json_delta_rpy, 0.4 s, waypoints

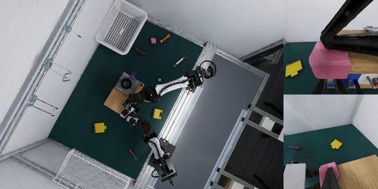R 349 157 227, 28 84 -46, 95 -30 2, 0. L 342 162 149, 99 -6 -14, -6 -100 -2, 18. Camera 286 43 1378, 2 -4 -100, -89 -46 0

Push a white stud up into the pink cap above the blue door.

{"right": {"position": {"x": -2.2, "y": -3.2, "z": -11.5}, "rotation": {"roll": -2.0, "pitch": 1.7, "yaw": 0.0}}, "left": {"position": {"x": 1.7, "y": -1.7, "z": 3.2}, "rotation": {"roll": -2.1, "pitch": -2.7, "yaw": 0.1}, "grip": 0.00}}
